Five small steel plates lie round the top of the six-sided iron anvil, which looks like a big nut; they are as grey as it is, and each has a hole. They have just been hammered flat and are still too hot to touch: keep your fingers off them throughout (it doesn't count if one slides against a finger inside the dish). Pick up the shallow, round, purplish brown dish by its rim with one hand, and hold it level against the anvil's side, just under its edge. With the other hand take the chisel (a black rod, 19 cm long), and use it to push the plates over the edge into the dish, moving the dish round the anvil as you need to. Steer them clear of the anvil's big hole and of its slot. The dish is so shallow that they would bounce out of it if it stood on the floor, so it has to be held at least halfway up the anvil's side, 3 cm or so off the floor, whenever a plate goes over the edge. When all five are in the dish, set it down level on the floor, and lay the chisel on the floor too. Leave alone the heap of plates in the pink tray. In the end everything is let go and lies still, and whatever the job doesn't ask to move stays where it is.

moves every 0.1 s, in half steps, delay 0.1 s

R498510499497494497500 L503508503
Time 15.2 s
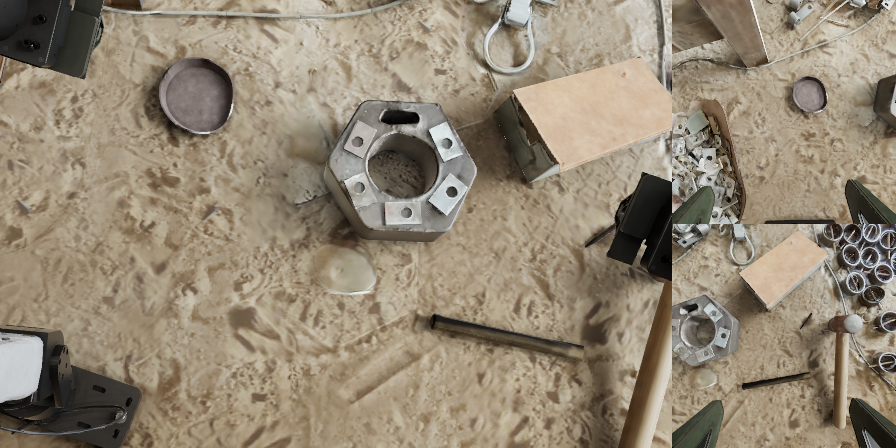C571 R590638293515588546595501468092 L459640336515588546595500470092

R495520497493486496500 L506518507499498496500
R490536494487474491494 L510532514498496494492
R488542495484462486494 L515540519499494490492
R484548494483456482492 L521544517501494487490
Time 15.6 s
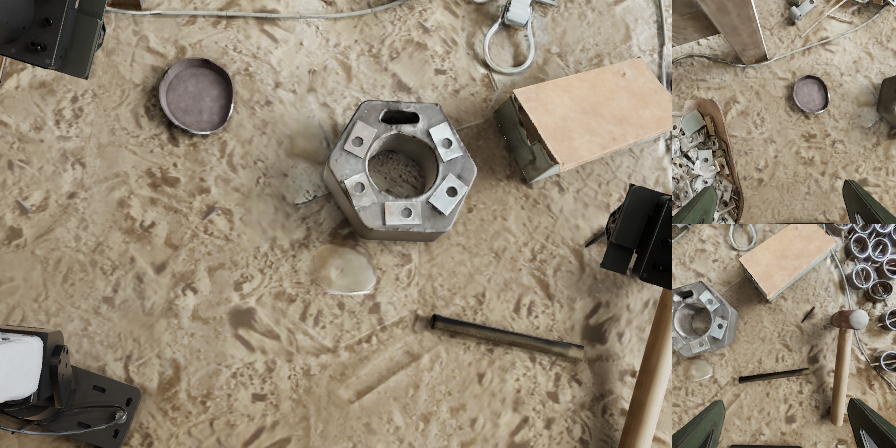C571 R589646292510592539598498479086 L459647339515589544596498472083

R484546494482452480495 L523542515500494485494
R483544490482450480493 L524538512500494485491
R485542490484450477495 L524534514502494485494
R485542491484448477493 L526536514502494485492
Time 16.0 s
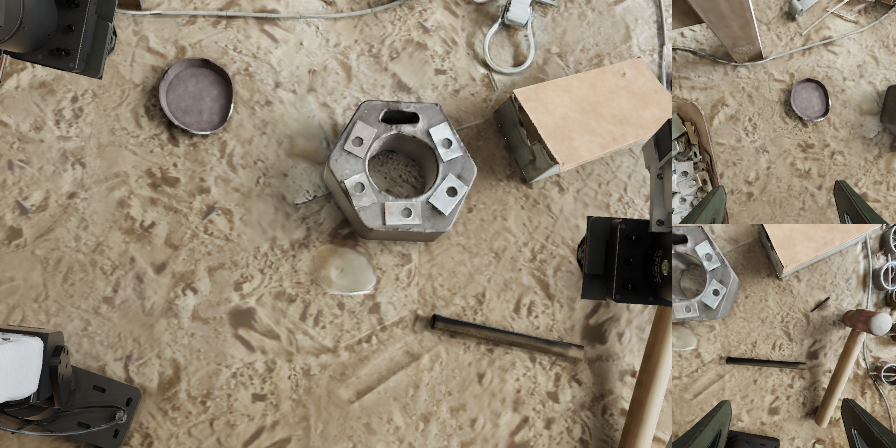C571 R586655291507595531600492501078 L461655342518589543596493475074

R485542491484448477495 L526538514502494485494
R485544491484450477493 L526538514502494485491
R487546491484450479495 L524538514500492484494
R487544489482450480493 L524538514500492484492
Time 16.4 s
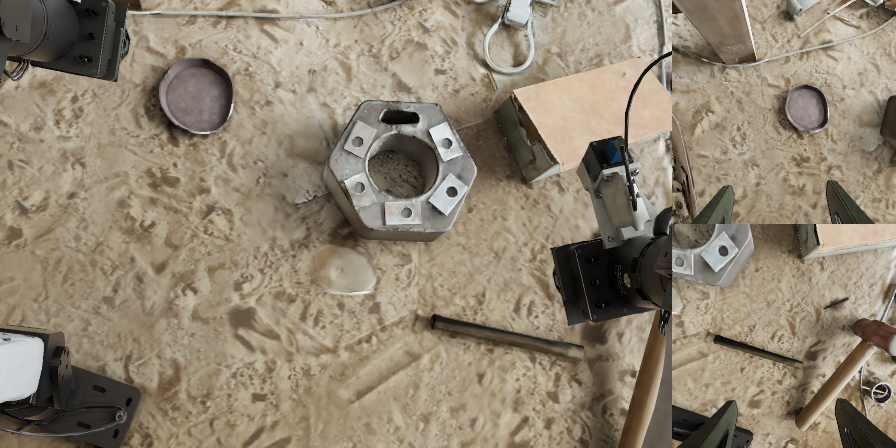C571 R583666289508598520594486530069 L464665345521587544597487479062

R489544489482450480495 L525542516500494484494
R490544492482450480494 L527546518498494484491
R490546492482450480500 L527550518496494485494
R490548492482450480493 L527552518494494485492
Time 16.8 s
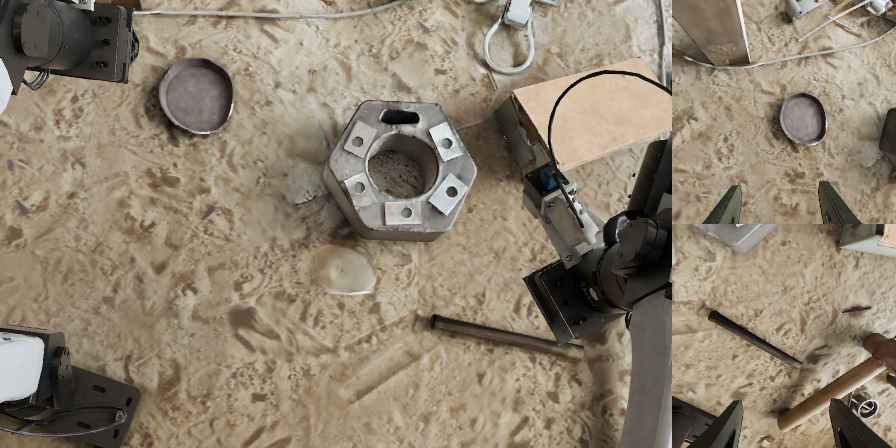C571 R580675287511599512582484554061 L467672349525586545597481482051

R490550492480452480495 L525552518494494485494
R492552492478452481493 L525552518494494485491
R492554492478452481495 L525552518496494485494
R492556492476452481493 L527552516496494485492
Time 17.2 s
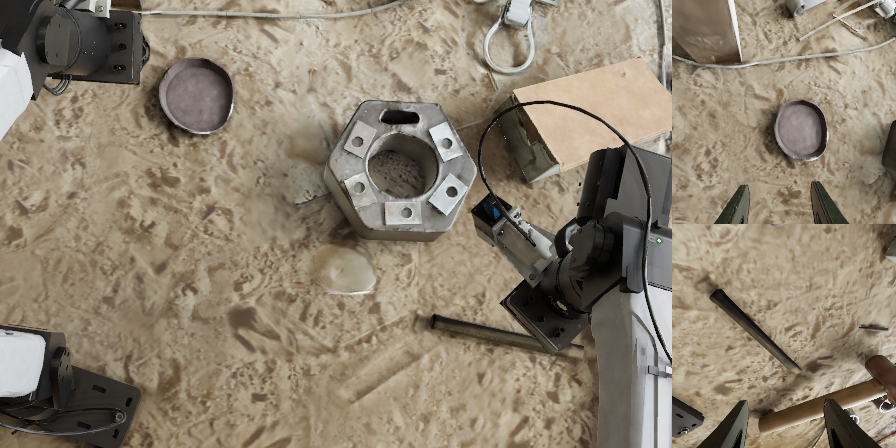C571 R578683286516599506568485572053 L469680352528585545596476486041

R492556492476452481495 L527552516494494485494
R492554494476450481493 L527552516494494485492
R494552491476454481495 L525548516494494487494
R498534494484466486500 L521534509495496489500
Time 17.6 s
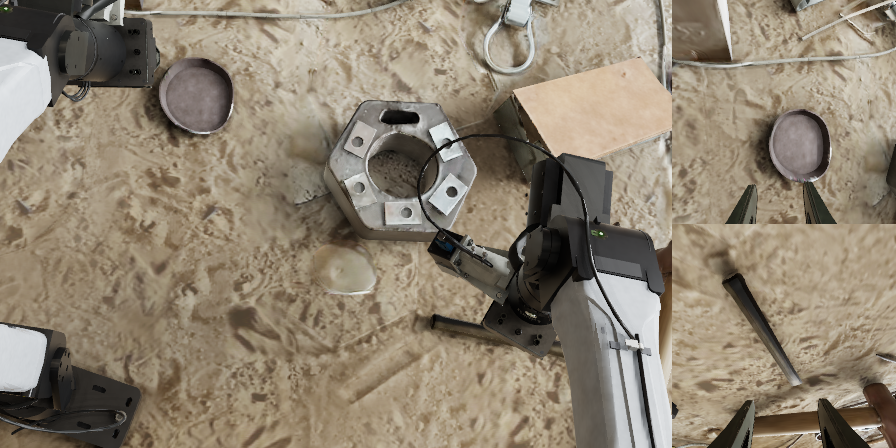C571 R575693284522597499547490588045 L472689355531584544595471489031

R499528496486470487495 L519528507497498490494
R500526500488472487495 L519524509499498490494
R497528497487474489500 L519526507497498490500
R499524496487476491500 L518524506496498491500
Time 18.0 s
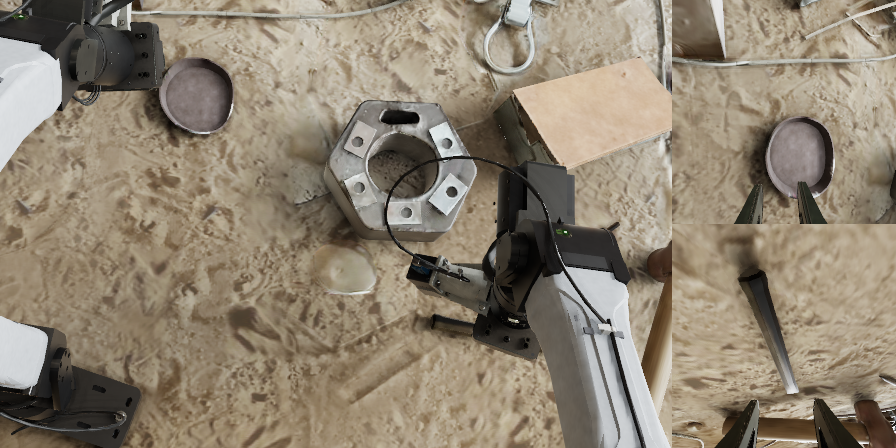C571 R574698283527596495534495594041 L474694357533583545594468492025

R500516500492482492500 L516516504498500492500
R500514500494484491500 L514514505498500494500
R498516501494484493500 L514514505498500494500
R498518501492484494500 L514516507498500494500
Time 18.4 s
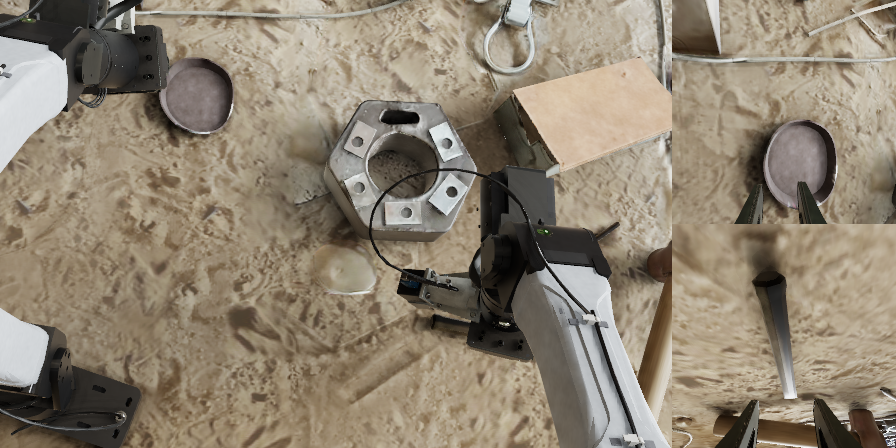C571 R574700283530595494527498596041 L474696358534583544594466493025

R498518501492484494500 L514518507498500492500
R500512500494488493500 L513512503498500494500
R500506500497490495500 L512508499
R501502502499494496500 L511502501
